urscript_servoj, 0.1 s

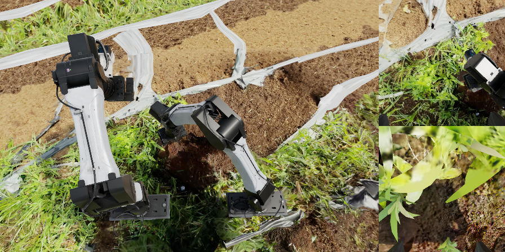R joints 47 132 84 -35 4 22, 308 100 297, 14 5 -99, 41 -91 1, 67. L joints 13 77 99 -84 7 11, 276 252 674, 49 -2 -87, -1 -100 1, 95. Camera -162 44 1237, 49 -2 -87, -3 -100 1
servoj([0.8144, 2.3022, 1.4665, -0.6064, 0.0701, 0.3790]) # right
rq_move(74) # right
servoj([0.2257, 1.3360, 1.7195, -1.4593, 0.1259, 0.1944]) # left
rq_move(0) # left

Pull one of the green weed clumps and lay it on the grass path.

servoj([0.8037, 2.3058, 1.4422, -0.5937, 0.0483, 0.3623]) # right
rq_move(76) # right
